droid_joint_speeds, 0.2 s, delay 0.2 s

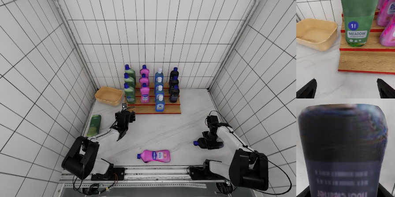R joints -8 71 39 -57 10 80, 172 -360 55, -1 -16 -99, -100 -3 2, 70. L joints -24 80 33 18 -26 -10, 378 221 134, 89 12 -44, 10 -99 -6, 91. Camera -120 54 889, 64 0 -76, 0 -100 -1

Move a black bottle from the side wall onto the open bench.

[0.13, -0.08, -0.10, -0.06, 0.00, 0.37, 0.41, 0.56, -0.09, 0.14, -0.52, 0.38, 0.28, 0.00]
